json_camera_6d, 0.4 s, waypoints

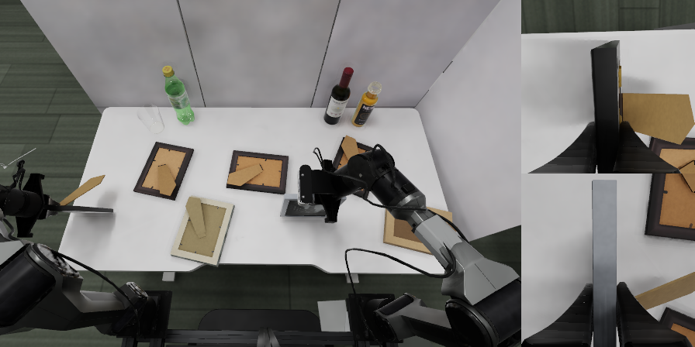R 130 62 690, -30 35 89, 1 -93 37, 13. L -529 89 705, -5 23 97, 1 -97 23, 13. Camera 848, -1 -44 -90
{"right": {"position": [0.130, 0.062, 0.690], "rotation": [-0.953, -0.124, -0.278, 0.013, -0.929, 0.370], "gripper": 0.013}, "left": {"position": [-0.529, 0.089, 0.705], "rotation": [-0.999, -0.021, -0.045, 0.010, -0.974, 0.227], "gripper": 0.013}}

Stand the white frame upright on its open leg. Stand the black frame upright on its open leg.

{"right": {"position": [0.132, 0.070, 0.702], "rotation": [-0.944, -0.134, -0.303, 0.013, -0.929, 0.370], "gripper": 0.000}, "left": {"position": [-0.531, 0.099, 0.716], "rotation": [-1.000, -0.019, -0.023, 0.014, -0.974, 0.225], "gripper": 0.000}}
